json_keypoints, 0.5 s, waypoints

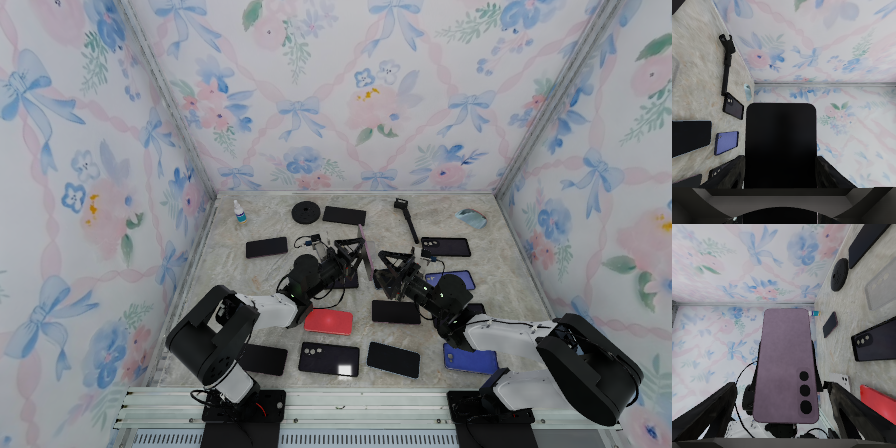R 289 -38 212, 64 77 2, 1 1 -100, 91. L 339 14 210, 64 -77 0, 0 0 100, 68. Camera -117 75 885, 63 0 -78, 0 -100 0
{"right": {"points": [213.0, -130.7, 210.4, 288.6, -38.8, 267.9, 289.8, -37.3, 157.0]}, "left": {"points": [262.2, 106.4, 209.2, 338.9, 14.4, 253.8, 339.3, 14.3, 165.5]}}

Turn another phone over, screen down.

{"right": {"points": [213.2, -109.8, 207.9, 290.1, -18.1, 264.7, 289.9, -17.0, 152.5]}, "left": {"points": [263.1, 107.1, 209.6, 339.2, 14.3, 233.2, 339.2, 14.3, 185.9]}}
